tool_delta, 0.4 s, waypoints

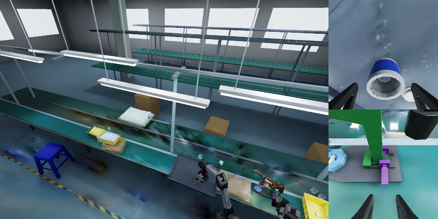R 1180 1701 852, 32 57 75, 92 0 -39, 37. L 459 1684 1100, 1 100 3, -54 -2 84, 87. Camera 1754, 0 54 84, 100 0 0

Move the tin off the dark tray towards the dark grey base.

R500501500502500500501 L497503516500499500501
